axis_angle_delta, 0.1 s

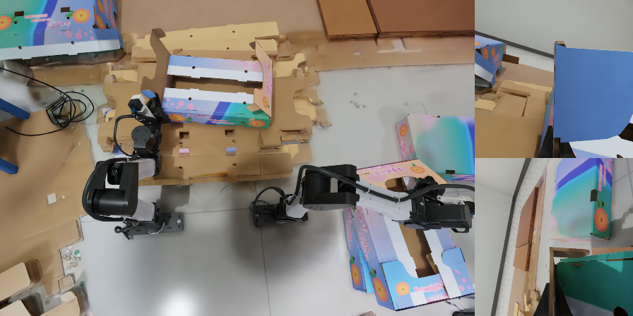R 31 -658 244, 66 -65 -38, -53 -6 -84, 3. L 399 185 225, 99 -10 13, -14 -94 30, 3. Camera -151 -29 1017, 36 -6 -93, -8 -100 3

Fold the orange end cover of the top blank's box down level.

right position: 0.1 -0.2 -1.4; rotation: 0.19 -0.77 0.61 4.8; gripper: 0.0
left position: 0.0 0.1 0.3; rotation: 0.25 0.31 0.92 0.5; gripper: 0.0
